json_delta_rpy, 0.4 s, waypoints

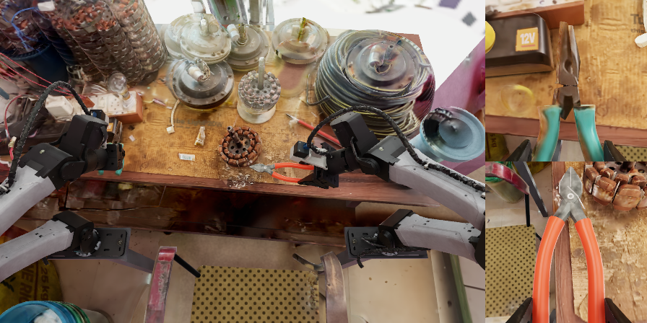R 165 -175 109, 6 66 -75, 99 -15 -5, 54. L 218 335 118, 51 0 -86, -1 -100 0, 57. Camera -149 -19 909, 40 0 -92, 0 -100 -1

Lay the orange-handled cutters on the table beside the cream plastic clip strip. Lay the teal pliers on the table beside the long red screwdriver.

{"right": {"position": {"x": 10.1, "y": 70.0, "z": 30.0}, "rotation": {"roll": 4.1, "pitch": -3.4, "yaw": -5.6}, "grip": 0.14}, "left": {"position": {"x": 8.0, "y": 0.0, "z": 14.0}, "rotation": {"roll": 0.0, "pitch": -3.3, "yaw": 0.5}, "grip": 0.18}}
